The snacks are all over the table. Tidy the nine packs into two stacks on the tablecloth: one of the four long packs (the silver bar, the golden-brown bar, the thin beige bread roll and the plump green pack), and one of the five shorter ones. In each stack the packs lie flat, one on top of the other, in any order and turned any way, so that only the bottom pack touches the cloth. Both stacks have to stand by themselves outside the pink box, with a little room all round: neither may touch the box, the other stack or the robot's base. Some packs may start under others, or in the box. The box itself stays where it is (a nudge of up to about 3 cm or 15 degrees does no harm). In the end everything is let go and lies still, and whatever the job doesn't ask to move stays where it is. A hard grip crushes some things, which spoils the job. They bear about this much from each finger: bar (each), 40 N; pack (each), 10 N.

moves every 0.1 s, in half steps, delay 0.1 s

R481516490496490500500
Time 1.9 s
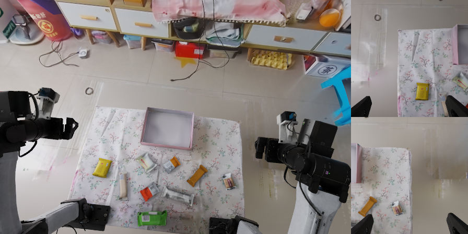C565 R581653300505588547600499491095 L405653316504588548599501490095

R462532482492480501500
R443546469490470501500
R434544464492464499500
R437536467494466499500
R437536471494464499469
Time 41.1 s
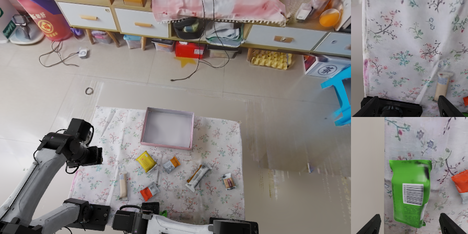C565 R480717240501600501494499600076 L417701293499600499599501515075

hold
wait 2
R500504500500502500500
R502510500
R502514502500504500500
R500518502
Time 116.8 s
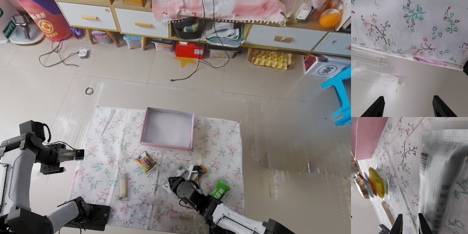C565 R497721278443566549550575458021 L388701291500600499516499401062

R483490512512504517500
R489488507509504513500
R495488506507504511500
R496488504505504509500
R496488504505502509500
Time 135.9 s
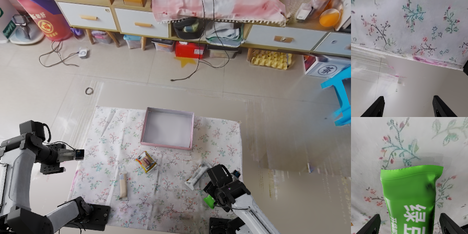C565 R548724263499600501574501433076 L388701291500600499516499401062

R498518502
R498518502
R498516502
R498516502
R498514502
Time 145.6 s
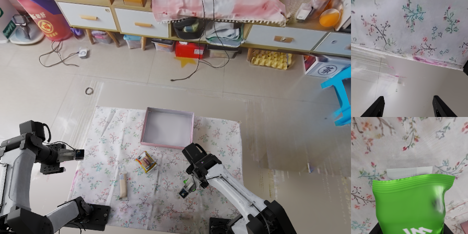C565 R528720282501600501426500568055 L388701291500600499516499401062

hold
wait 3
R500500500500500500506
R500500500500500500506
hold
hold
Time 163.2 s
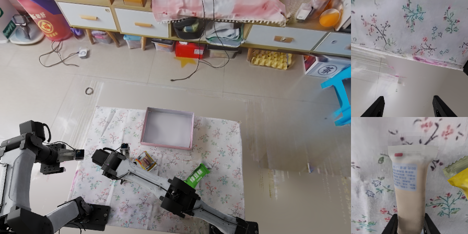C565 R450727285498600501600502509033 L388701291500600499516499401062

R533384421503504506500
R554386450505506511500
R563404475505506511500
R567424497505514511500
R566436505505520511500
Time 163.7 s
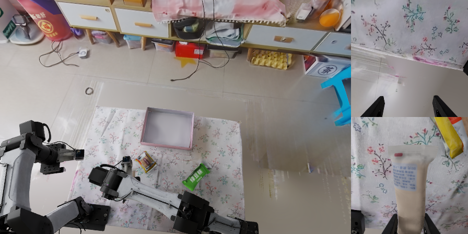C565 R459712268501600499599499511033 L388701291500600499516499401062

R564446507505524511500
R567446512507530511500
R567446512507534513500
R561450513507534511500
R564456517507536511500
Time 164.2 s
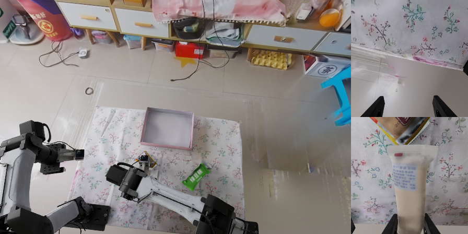C565 R473708268501600499600499498033 L388701291500600499516499401062

R570462520507538511500
R568468518505534509500
R570468520507536509500
R570472522507536509500
R568476520507534507500
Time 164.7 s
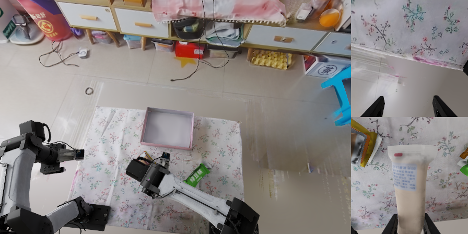C565 R488704271500600500597500476033 L388701291500600499516499401062

R572476524507536507500
R572478524507536507500
R570480520507532507500
R572482520507534507500
R570486520507532507500
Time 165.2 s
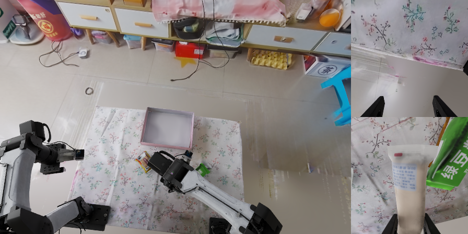C565 R505704275500600501589500454033 L388701291500600499516499401062

R568490520508532505500
R557496516506528505500
R543500513506522505500
R533502510508518505500
R527500509508516505500
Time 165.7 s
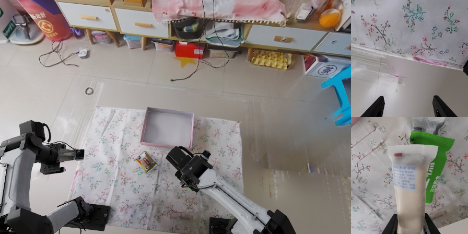C565 R518706277501600501579500438033 L388701291500600499516499401062

R519496508508512505500
R515496510508510505500
R513498508508506505500
R513498508508504505500
R511498507508504505500
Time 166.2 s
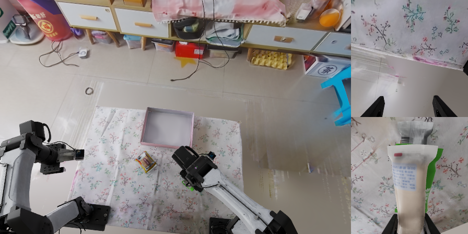C565 R522708278501600501575500434033 L388701291500600499516499401062

R509496509508502505500
R507492507508502505500
R503488506508500505500
R502486504508500505500
R502486504508498505500
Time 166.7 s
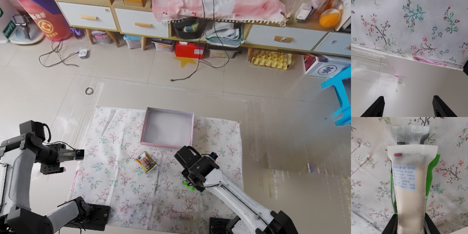C565 R523710278501600501573501432033 L388701291500600499516499401062

R502486502506498505500
R504486502506498503500
R502488504
R502494502
hold
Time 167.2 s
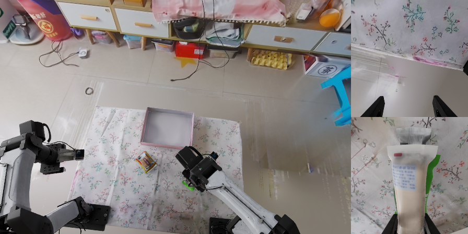C565 R523709279499600504574504433033 L388701291500600499516499401062

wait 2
R500504500502502498500
R500510498504502496500
R500514498507502495500
R498514498509502493500
R494510499511502493500
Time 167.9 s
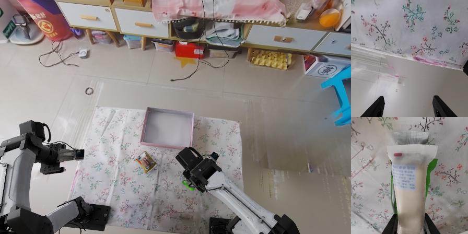C565 R524710279501600506574503433033 L388701291500600499516499401062

R494506501511504495500
R496504504506504497500
R496502504504504498500
R496502502
R496502502
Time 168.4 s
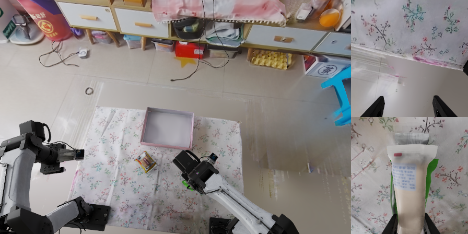C565 R524711279504599510575503433033 L388701291500600499516499401062

R496502500
hold
hold
hold
hold
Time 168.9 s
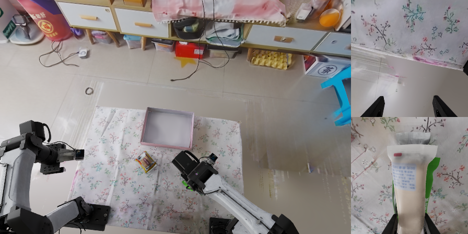C565 R523711279504599511574504433033 L388701291500600499516499401062

hold
R500502498500500500506
R500502500500500500506
hold
hold
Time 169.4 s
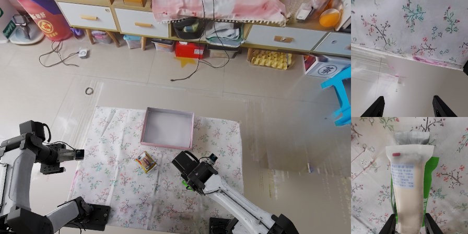C565 R523711279504599510574504432038 L388701291500600499516499401062

hold
hold
R500500500500500500509
R500500500500500500509
hold
hold
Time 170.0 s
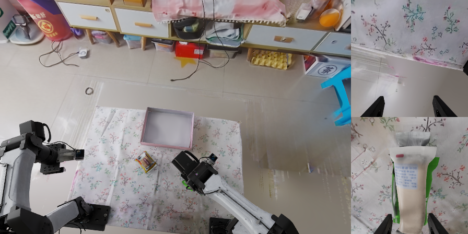C565 R523711279504599511574504432047 L388701291500600499516499401062

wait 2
R500480500
R500460500
R511440477496500502500
R521424456491500505500
R532438431489500505500
R533454421485500504500
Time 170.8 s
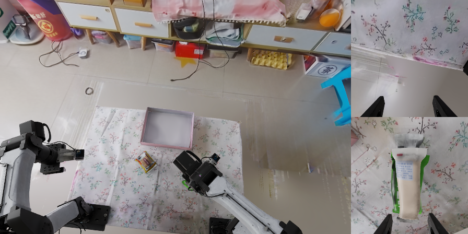C565 R525704276503599511574505432047 L388701291500600499516499401062

R529474425483500504500
R525492442484500500500
R522500450484500500500
R515500455486500500500
R515498455488500503500
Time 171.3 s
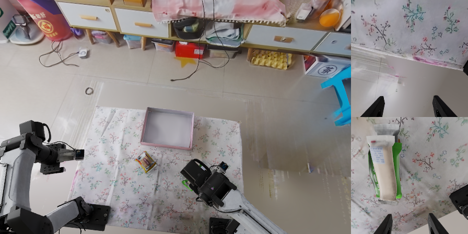C565 R529699268501600507574504433047 L388701291500600499516499401062

R513496459490500503500
R512498463490500503500
R510502469490500501500
R507508471490502501500
R507510473490500501500
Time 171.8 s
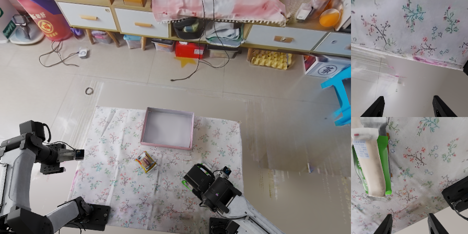C565 R532699263501600504574502433047 L388701291500600499516499401062

R505508474492500503500
R502504482494500503500
R500500486496500504500
R497498488496500504500
R497498490496500504500
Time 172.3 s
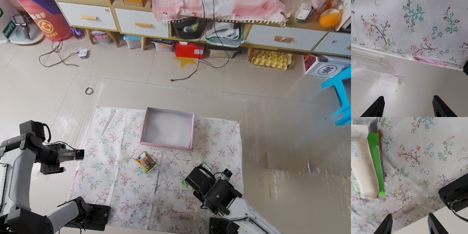C565 R533701261501600502574500433047 L388701291500600499516499401062

R497498490496500504500
R499500492
R499500492
R501500494
R500500496
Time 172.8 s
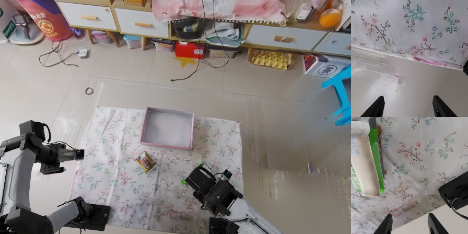C565 R532701260499600501574501433047 L388701291500600499516499401062

hold
hold
hold
hold
hold
hold
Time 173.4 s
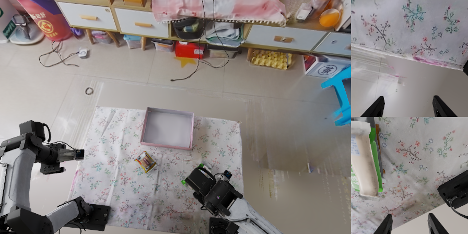C565 R532701259500600500574500433047 L388701291500600499516499401062

hold
hold
hold
hold
hold
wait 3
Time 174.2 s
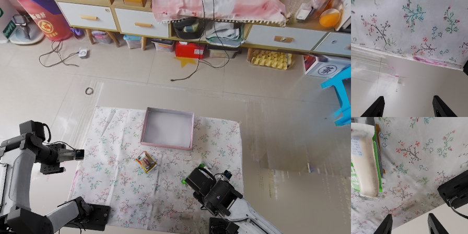C565 R532701259500600500574500433047 L388701291500600499516499401062

hold
hold
hold
hold
hold
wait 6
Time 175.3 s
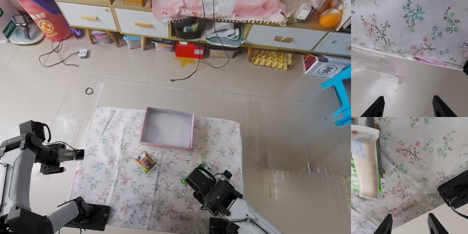C565 R532701259500600500574500433047 L388701291500600499516499401062

hold
hold
hold
hold
hold
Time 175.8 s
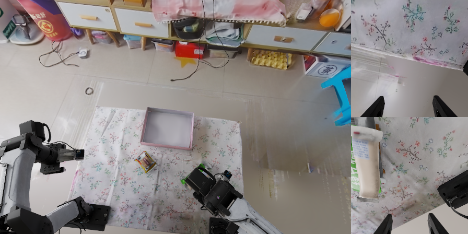C565 R532701259500600500574500433047 L388701291500600499516499401062

hold
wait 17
R487506523
R475512543
R460516568500500500511
R450514585504498504511
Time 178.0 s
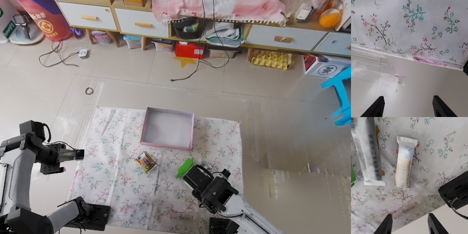C565 R531703261502600498573497432049 L388701291500600499516499401062

R446512590505496507506
R446512590507494507500
R446514588505494507500
R450514583505494507500
R465508562505494507500
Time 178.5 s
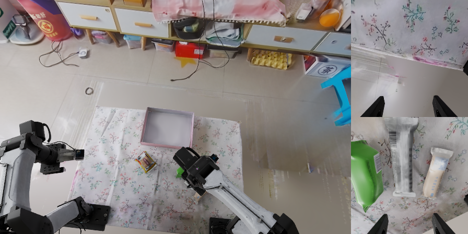C565 R523706275503600497573496432057 L388701291500600499516499401062

R470508551506494505500
R475508545504496504500
R475510547504496504500
R479510544
R482508536
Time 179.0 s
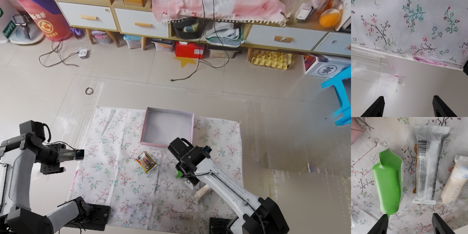C565 R517709284502600498574497433057 L388701291500600499516499401062

R485502528
R487506525
R489508525
R489512525
R487512527
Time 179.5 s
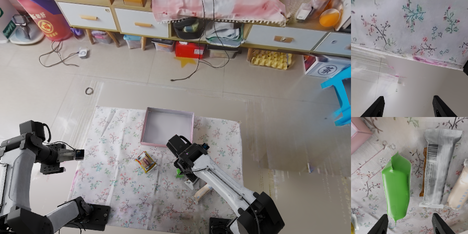C565 R516711287501600498574498433057 L388701291500600499516499401062

R487510525
R489506523
R492502519
R492500517
R492500515
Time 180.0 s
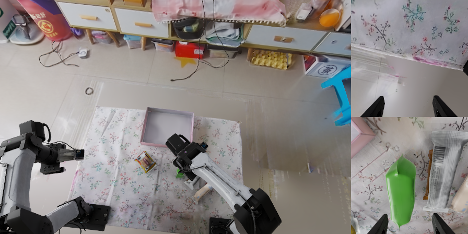C565 R515712288501600498574498433057 L388701291500600499516499401062

R494500515
R494502513
R497502508
hold
hold
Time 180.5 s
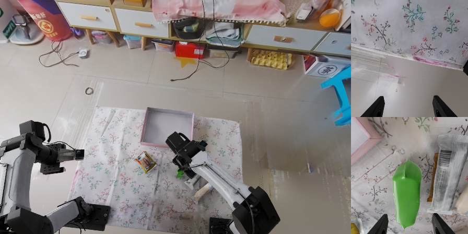C565 R514712290500600500575500434057 L388701291500600499516499401062

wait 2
R498506500
R498510500500504500500
R498514500
R500520498
R502524496
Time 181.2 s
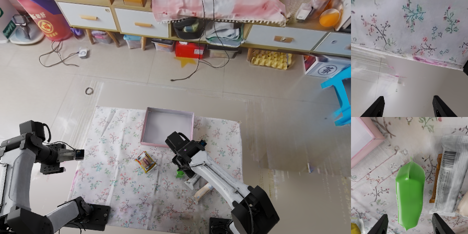C565 R514713291499600501575501434057 L388701291500600499516499401062

R505526492
R507528491496504498500
R507528491496504498500
R507528491496504498500
R507530489496504498500
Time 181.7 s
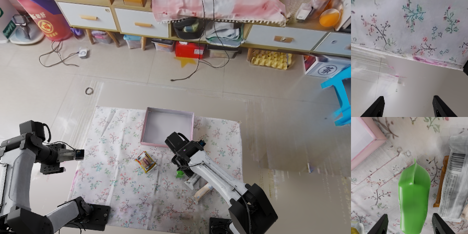C565 R513715292499600501575502434057 L388701291500600499516499401062

R507530489496504498500
R507528489496504498500
R507528489
R507528489
R507528489
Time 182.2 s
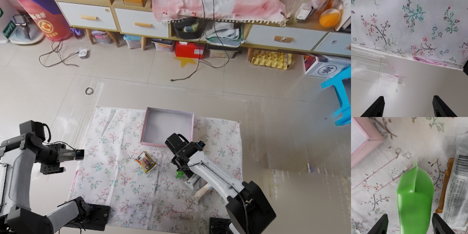C565 R513719292499600501575502434058 L388701291500600499516499401062

R507528489496504498500
R507530489
R509528489
R510528487496504498500
R507526489
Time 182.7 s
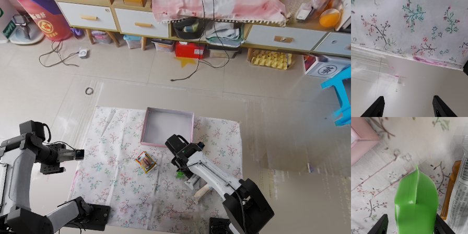C565 R513723292499600501575501434058 L388701291500600499516499401062

R507520489
R507516489
R510514487496504498500
R510512485496504498500
R510512485494504497500
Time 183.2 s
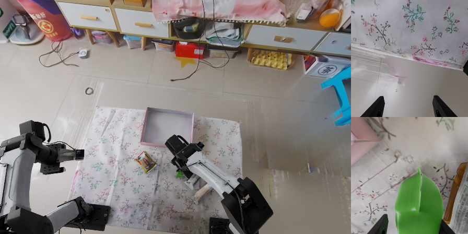C565 R513724292499600501575502434058 L388701291500600499516499401062

R507508489
R503504494
R503504494
R503504494
R502502496
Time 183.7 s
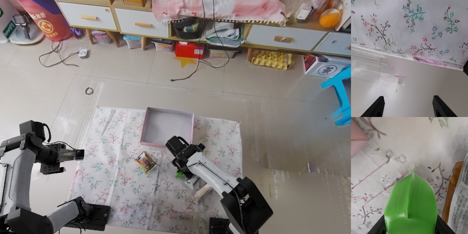C565 R514725291500600500574500433058 L388701291500600499516499401062

hold
hold
hold
R502500498500500498485
R502500498500500498485
R502500498500500498492
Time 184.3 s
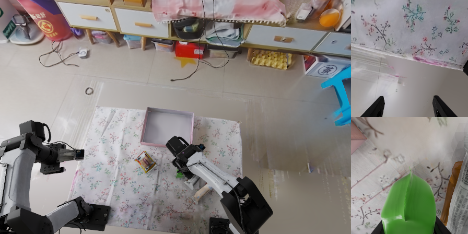C565 R514726291500600499574500432047 L388701291500600499516499401062

hold
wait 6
R502500502500498500495
R500500502500498500495
R500500502500498500495
R500500500500498500495
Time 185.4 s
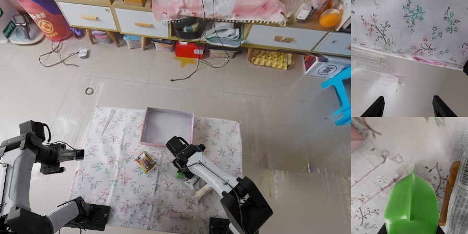C565 R514726291500600499574499432041 L388701291500600499516499401062

R500500502502498500495
R498500502502500500495
R498498502502500500495
R498498504502500502495
R498498504502500502495
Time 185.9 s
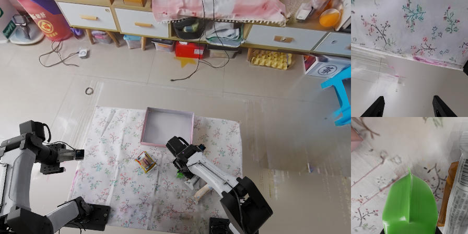C565 R514726290501600499574499432036 L388701291500600499516499401062

R498498502502500502495
R496498502502500502495
R498498502502500502509
R498498502
R498498502
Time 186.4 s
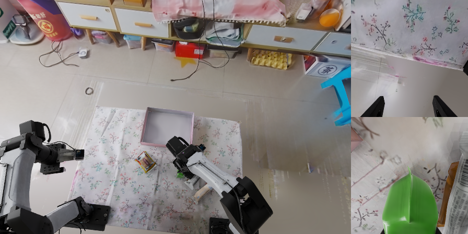C565 R514726290501600499574499432035 L388701291500600499516499401062

R498498502
R498498502
R498498502
R498498502
R498498502
R498498502
R498498502
R498498502
R498498502
R498498502
hold
R484486502
R470472503
R445470508
R431476506
R444494500494502495500
